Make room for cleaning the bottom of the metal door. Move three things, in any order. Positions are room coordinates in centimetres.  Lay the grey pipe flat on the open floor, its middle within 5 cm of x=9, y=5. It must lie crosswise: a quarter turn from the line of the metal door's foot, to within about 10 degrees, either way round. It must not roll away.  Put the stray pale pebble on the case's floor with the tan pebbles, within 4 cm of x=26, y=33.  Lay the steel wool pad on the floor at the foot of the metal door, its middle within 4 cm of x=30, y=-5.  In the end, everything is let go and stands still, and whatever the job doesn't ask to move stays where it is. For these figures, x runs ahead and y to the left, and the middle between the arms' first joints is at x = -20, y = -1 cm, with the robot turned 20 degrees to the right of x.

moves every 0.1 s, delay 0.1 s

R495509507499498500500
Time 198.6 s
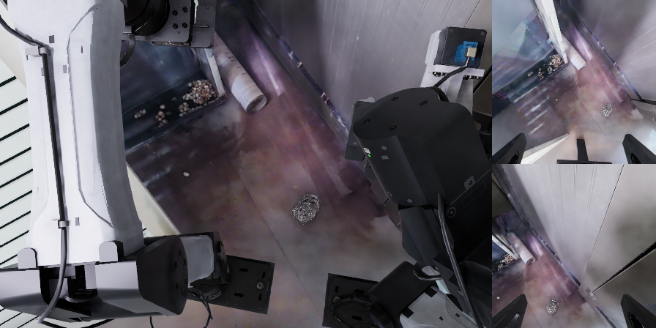C568 R538609306516555582598501480095 L468611340506589545599500486095

R490518515498496501500
R481535529495492501500
R473544540494489502500
R464549549494484503495
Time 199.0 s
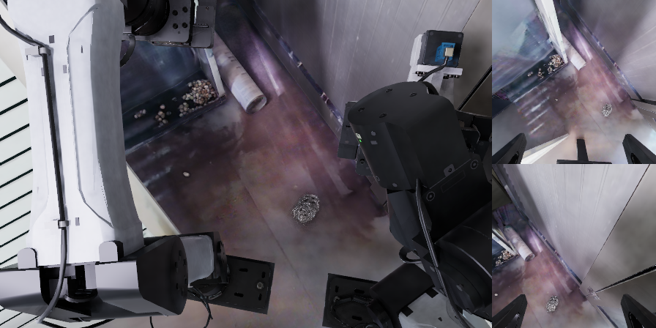C568 R536620311515561578598499482095 L468611340506589545599500486095

R458550555496482505495
R457548557498481506494
R456545558499481507500
R456543559500481507500
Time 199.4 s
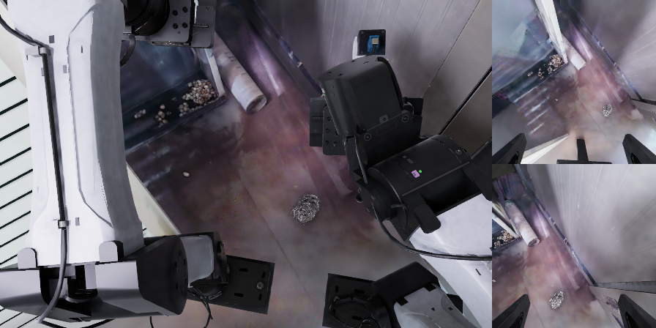C568 R524645328502573568600499499087 L468611340506589545599500486095

R457542560501482507500
R458541560502482508495
R459542560501482508495
R459543559501483507495
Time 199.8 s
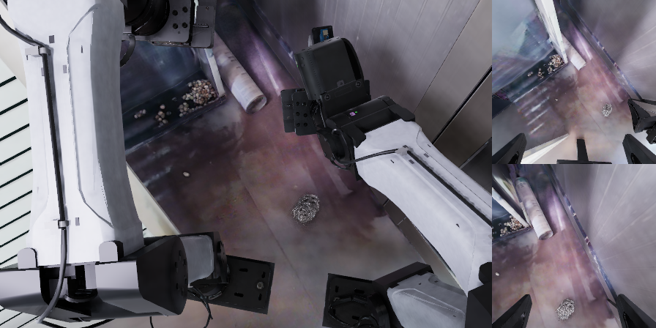C568 R514663341491579560599503512083 L468611340506589545599500486095

R458539562501483507500
R457534565503483508500
R459535565502483508500
R461539562500483507495
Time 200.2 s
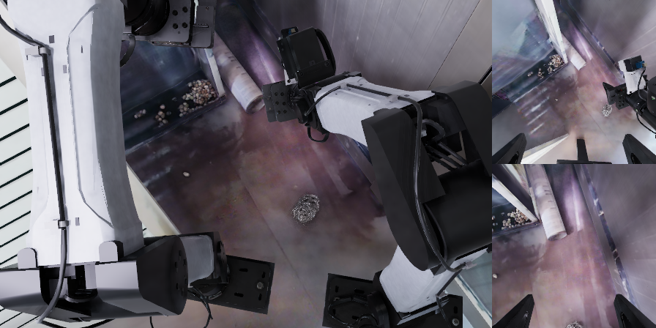C568 R503681358479583552596508526081 L468611340506589545599500486095

R462544558498483506495
R463547555497483506495
R464550551496484505500
R467551543494485504500
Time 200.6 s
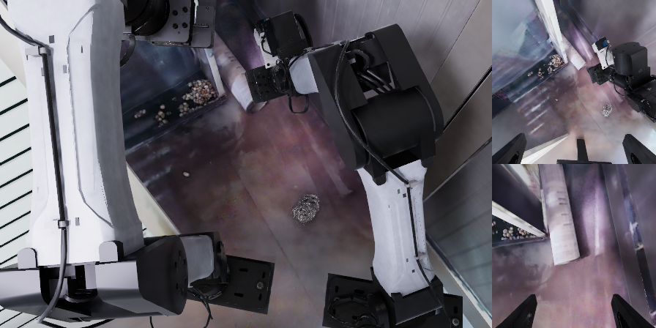C568 R491698377468583546591514539074 L468611340506589545599500486095

R470552534492485503500
R477543519492487502500
R483536507491488502500
R491522496492492501500
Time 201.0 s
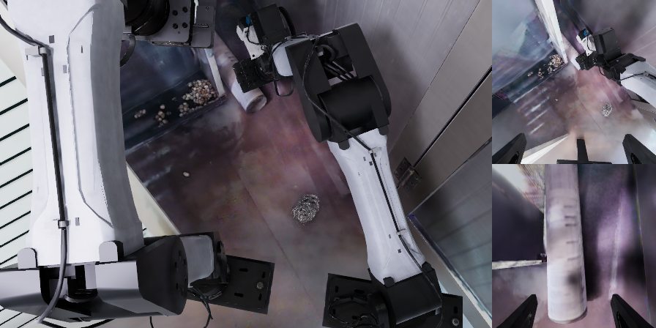C568 R483712389461584538586518548074 L468611340506589545599500486095

R495513493494494501500
R498507491496496501500
R498506493497497501500
R499505494497498501500
